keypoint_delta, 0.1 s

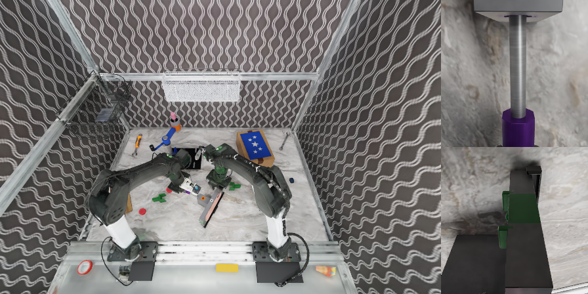R -14 781 349, -14 96 -23, 88 1 -48, 32. L -174 822 369, 17 98 -6, -45 2 -89, 17. Camera 883, 0 79 62, 100 -1 0

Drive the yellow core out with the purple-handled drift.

R505497498504503501513500499 L499500502512500512498500486
